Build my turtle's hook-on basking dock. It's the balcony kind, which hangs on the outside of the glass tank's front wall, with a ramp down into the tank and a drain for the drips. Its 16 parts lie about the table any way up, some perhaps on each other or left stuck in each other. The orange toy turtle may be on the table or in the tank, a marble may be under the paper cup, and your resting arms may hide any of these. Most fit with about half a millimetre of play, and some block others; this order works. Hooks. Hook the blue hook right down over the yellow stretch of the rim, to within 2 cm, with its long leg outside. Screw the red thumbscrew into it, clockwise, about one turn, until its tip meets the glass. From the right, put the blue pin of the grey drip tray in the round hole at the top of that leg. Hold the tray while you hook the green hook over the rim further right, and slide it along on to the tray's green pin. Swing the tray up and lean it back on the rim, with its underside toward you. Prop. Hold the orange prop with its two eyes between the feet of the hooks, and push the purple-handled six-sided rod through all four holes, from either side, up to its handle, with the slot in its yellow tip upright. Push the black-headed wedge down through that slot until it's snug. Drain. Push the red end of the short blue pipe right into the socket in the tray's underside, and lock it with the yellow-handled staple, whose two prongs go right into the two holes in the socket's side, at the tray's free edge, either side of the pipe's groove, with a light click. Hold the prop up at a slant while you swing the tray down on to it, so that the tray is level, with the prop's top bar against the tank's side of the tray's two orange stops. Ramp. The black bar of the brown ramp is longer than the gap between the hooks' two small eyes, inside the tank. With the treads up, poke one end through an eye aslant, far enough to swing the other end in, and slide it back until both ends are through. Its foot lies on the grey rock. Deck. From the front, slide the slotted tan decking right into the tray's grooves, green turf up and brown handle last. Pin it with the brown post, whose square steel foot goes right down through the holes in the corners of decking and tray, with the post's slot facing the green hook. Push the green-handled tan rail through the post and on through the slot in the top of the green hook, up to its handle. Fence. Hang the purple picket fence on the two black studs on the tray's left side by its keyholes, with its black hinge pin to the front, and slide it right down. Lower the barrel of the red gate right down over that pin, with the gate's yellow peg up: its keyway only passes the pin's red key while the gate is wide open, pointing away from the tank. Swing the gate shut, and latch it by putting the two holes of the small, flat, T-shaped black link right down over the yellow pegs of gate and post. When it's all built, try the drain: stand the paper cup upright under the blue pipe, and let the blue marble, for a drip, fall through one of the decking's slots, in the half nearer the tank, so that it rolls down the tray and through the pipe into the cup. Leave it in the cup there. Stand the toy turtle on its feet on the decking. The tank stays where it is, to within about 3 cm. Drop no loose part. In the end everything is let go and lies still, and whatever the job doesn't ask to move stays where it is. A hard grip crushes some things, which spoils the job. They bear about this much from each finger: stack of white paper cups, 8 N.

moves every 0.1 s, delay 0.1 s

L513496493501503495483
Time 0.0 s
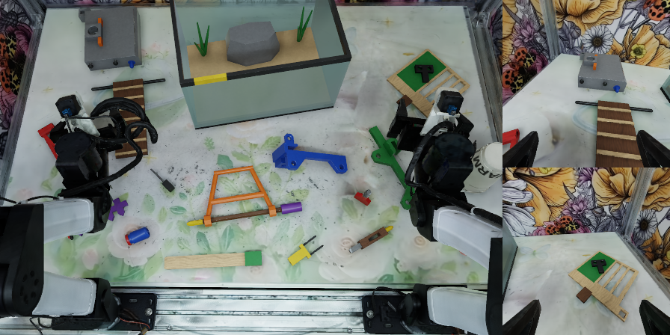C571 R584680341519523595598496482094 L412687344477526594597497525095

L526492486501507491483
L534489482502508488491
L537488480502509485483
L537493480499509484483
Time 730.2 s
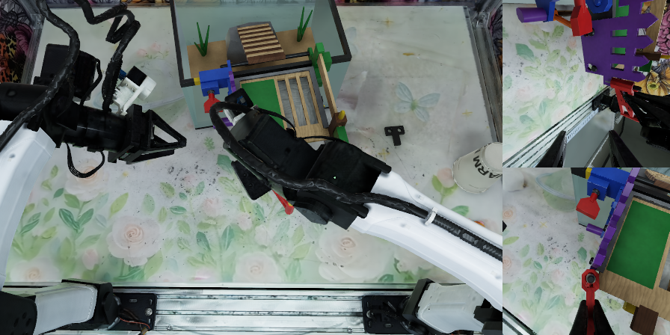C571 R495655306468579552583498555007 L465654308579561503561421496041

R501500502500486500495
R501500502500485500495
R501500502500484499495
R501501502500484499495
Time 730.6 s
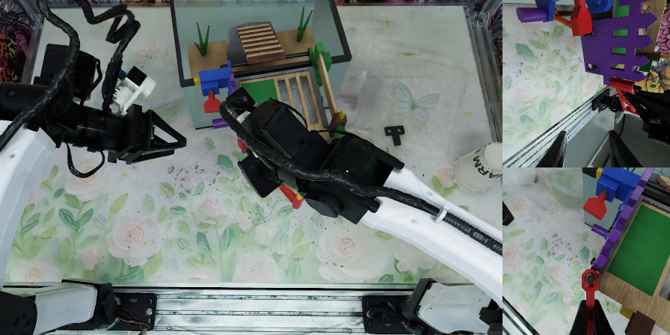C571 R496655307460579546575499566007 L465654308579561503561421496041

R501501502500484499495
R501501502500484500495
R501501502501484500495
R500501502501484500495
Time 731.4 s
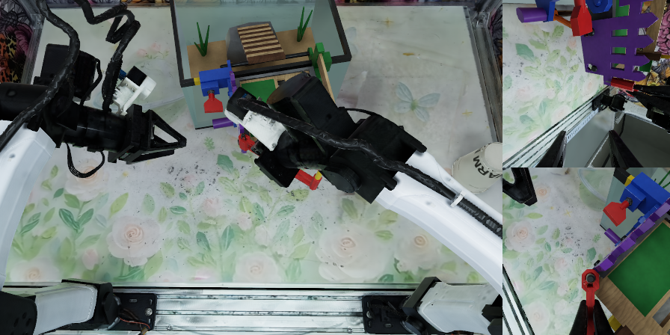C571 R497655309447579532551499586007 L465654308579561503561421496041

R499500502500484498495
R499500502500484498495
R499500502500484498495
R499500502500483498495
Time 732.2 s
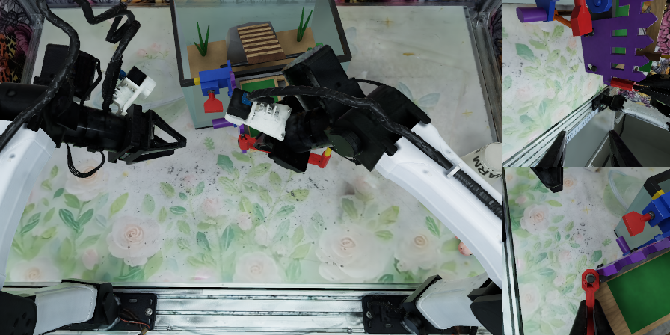C571 R498655310441579515523498597007 L465654308579561503561421496041

R499500502499484499495
R499500502499484499495
R498500502499484499495
R498500502500484499495
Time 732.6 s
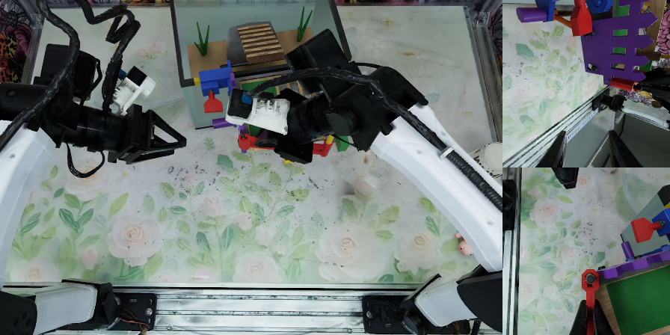C571 R498655311439579506508499600007 L465654308579561503561421496041

R498500502500484499495
R499500502500484499495
R499500503500484499495
R499500503500484499495
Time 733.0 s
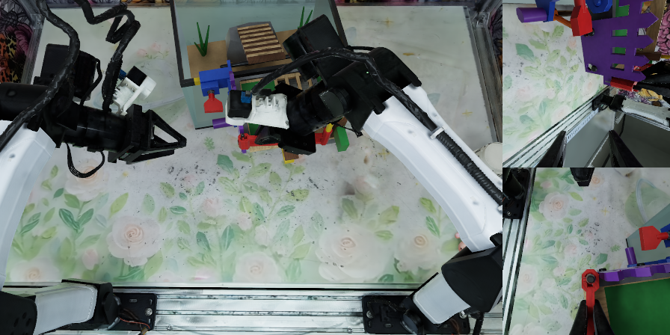C571 R498655312440580497493498600007 L465654308579561503561421496041

R499501501499488500495
R499501501499493500495
R500501500499496500495
R499500500
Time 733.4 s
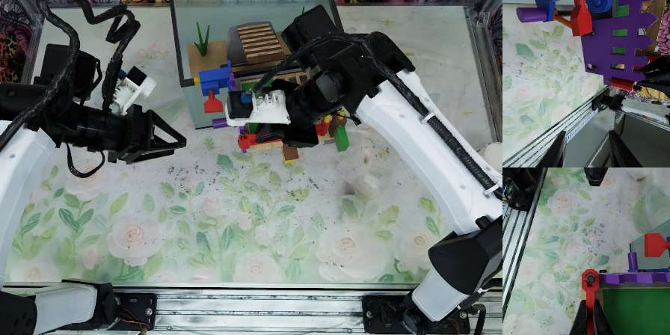C571 R498655313441580493484497599007 L465654308579561503561421496041

hold
hold
hold
hold
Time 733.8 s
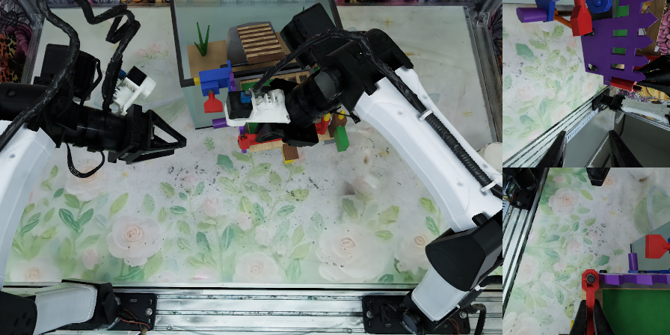C571 R498655313441580491483498598007 L465654308579561503561421496041

hold
hold
hold
hold
R499500500500500500516
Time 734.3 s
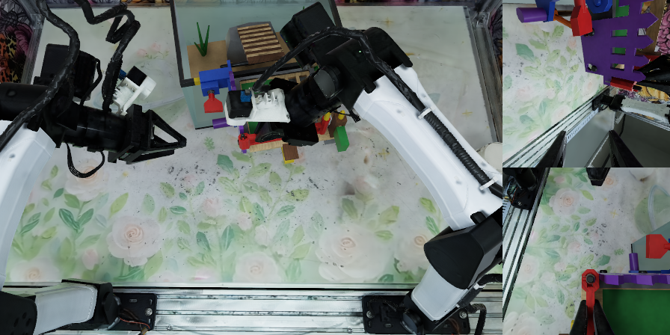C571 R498655313441580491483498598007 L465654308579561503561421496041

R499500500500500500516
R499500499500500501513
R499499498
R499499497
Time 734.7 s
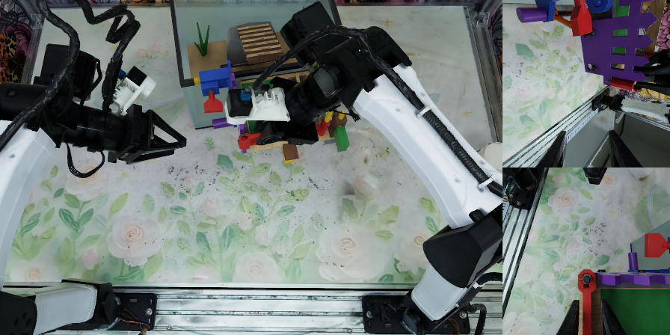C571 R498655314441580491483498599021 L465654308579561503561421496041

R500499496
R504494497
R509489497
R516479498
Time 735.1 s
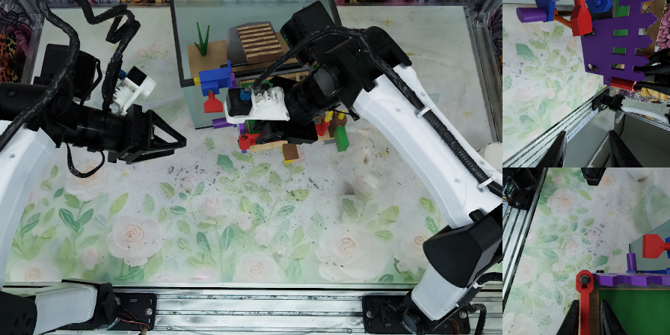C571 R498655314441580492483498599021 L465654308579561503561421496041

R522469499
R517474497
R510488494497498499500
R503502491495498498500
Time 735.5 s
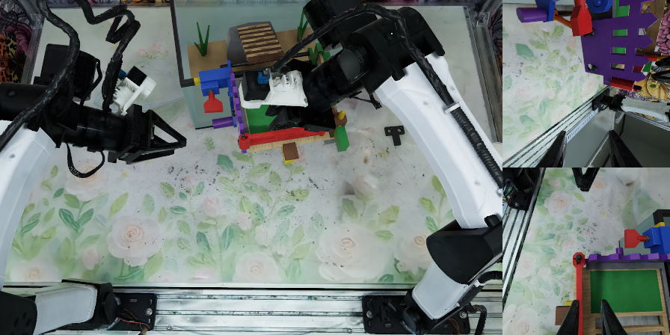C571 R504646316440580496485494599021 L465654308579561503561421496041

R500505492495498499500
R499503494496498500500
R499502495497498500500
R499502496
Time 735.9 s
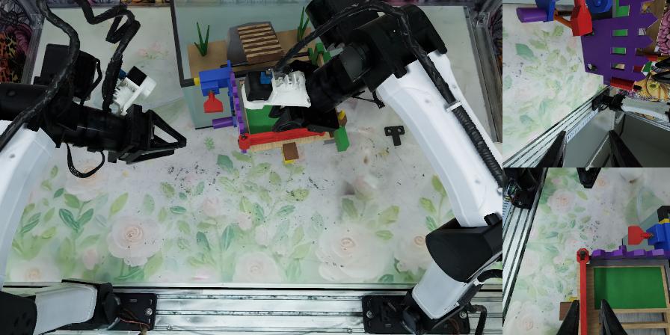C571 R504647315441580493484497599021 L465654308579561503561421496041

R498500497
R498498498
R499498499
R499498500
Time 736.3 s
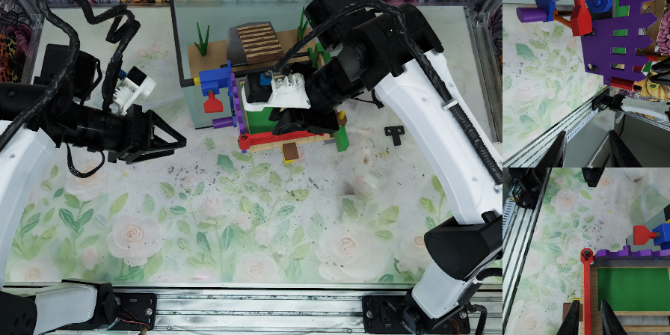C571 R504647314441580491484499599021 L465654308579561503561421496041

hold
hold
hold
hold
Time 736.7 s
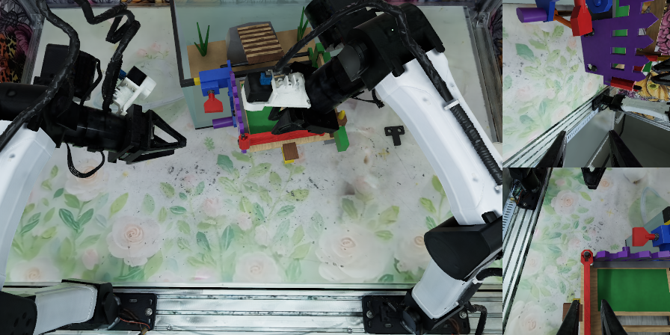C571 R504647314440580492483498599021 L465654308579561503561421496041

hold
R519489502503506501511
R539478504505511503511
R549471501507514503517
R552466498509515504511
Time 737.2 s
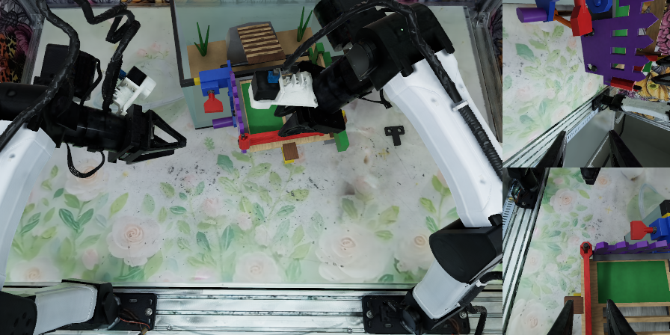C571 R512644316439579498491496600037 L465654308579561503561421496041

R546468493509513504506
R529483493505508502500
R529488492504509501511
R533489492505511501511
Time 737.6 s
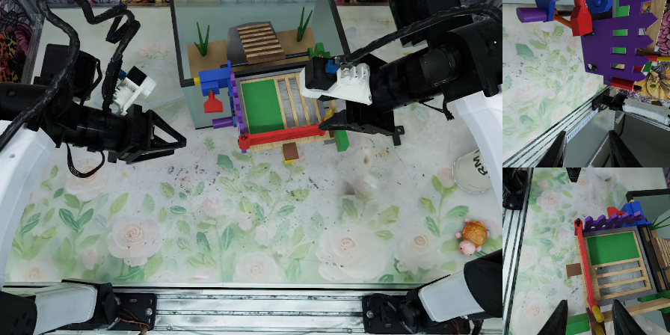C571 R523635314437577511502488599048 L465654308579561503561421496041

R541484489507513502506
R531482492507510502500
R530483489508510502505
R531488486507511501505
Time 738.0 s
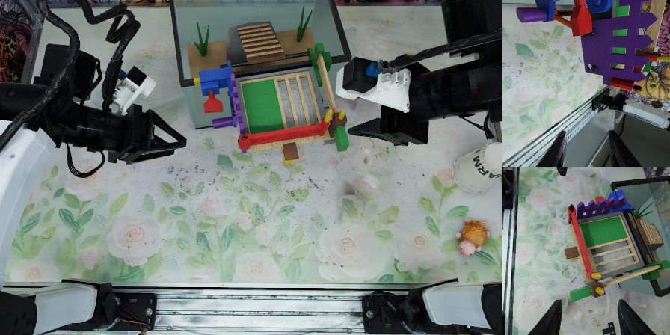C571 R533630311438575522514482597056 L465654308579561503561421496041

R537489483507514501500
R540486480510517501500
R539488477511518500500
R529494483508514500500
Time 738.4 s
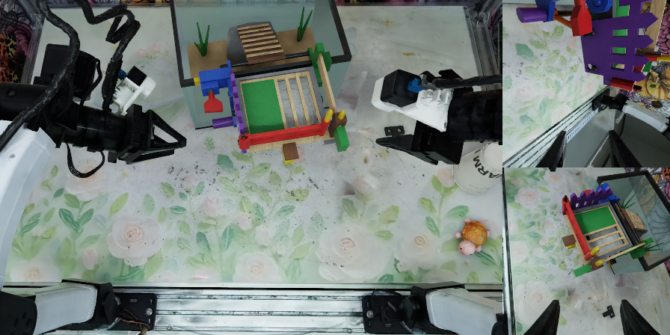C571 R545627304441572537528475593058 L465654308579561503561421496041

R528502495505516500500
R529510505503519500500
R530522518499522500500
R527524527498522500500
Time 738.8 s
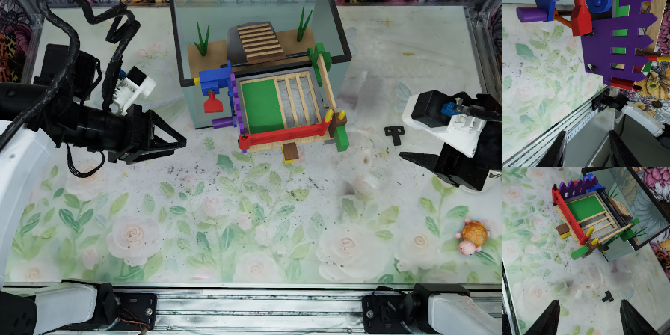C571 R553629301447571547542474587058 L465654308579561503561421496041

R521519529499518499500
R520522533498518499500
R520526534497519499500
R521532537496520500500
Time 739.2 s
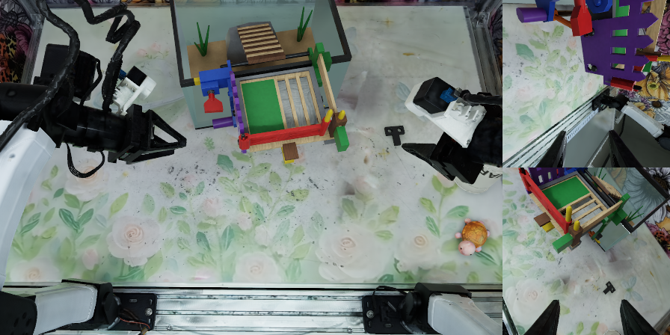C571 R556637308453573549554479582058 L465654308579561503561421496041

R519522529498517499500
R519522529499517499500
R520524529499518499500
R521533531497520500500
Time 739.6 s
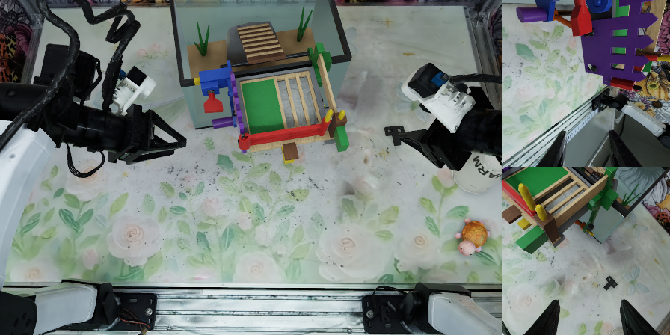C571 R560646315458576550563485576058 L465654308579561503561421496041

R519525525498517499500
R519524525499518499500
R520525525500519499500
R521534526498520499500
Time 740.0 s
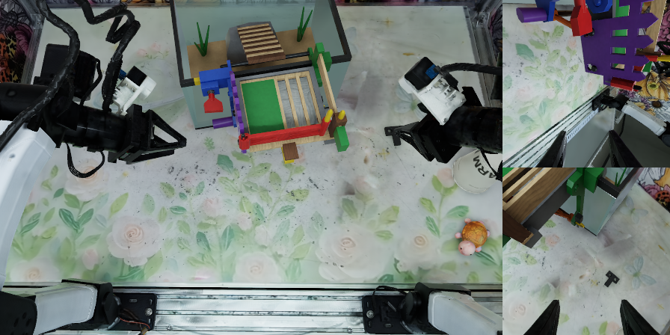C571 R563655321464578550573490568058 L465654308579561503561421496041

R522540525497522499500
R523539525498523499500
R523536523500522499500
R523535522501523499500
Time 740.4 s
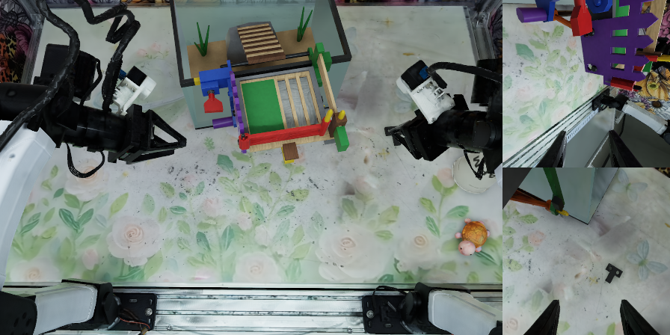C571 R566670325471583548583496556058 L465654308579561503561421496041

R523537520501523499500
R523534518501523499500
R524535516501523499500
R523533514502523499500
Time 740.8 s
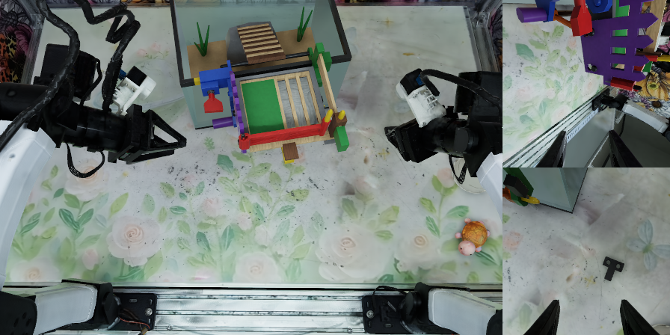C571 R570683327478585548591499542058 L465654308579561503561421496041

R523532511502522499500
R520521510503518499500
R519515510504517498500
R518512508505516498500
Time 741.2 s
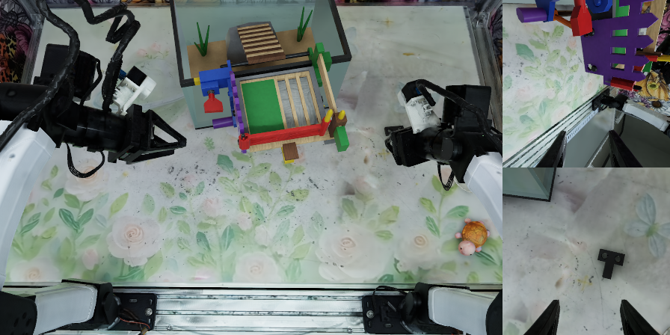C571 R573692328484586548596501529058 L465654308579561503561421496041

R517514505504515498500
R516514504503513498500
R515511505503512498500
R515509505503511497500
